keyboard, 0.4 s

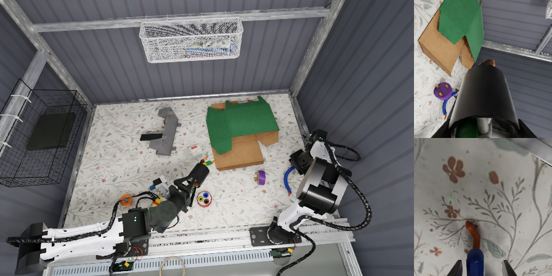R 389 933 385, -6 99 8, 50 10 -86, 36. L -59 733 252, 53 27 80, 3 -95 30, 57. Camera 962, -1 86 51, 100 1 0

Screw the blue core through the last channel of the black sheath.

R> f8 w1 x1 L> x41
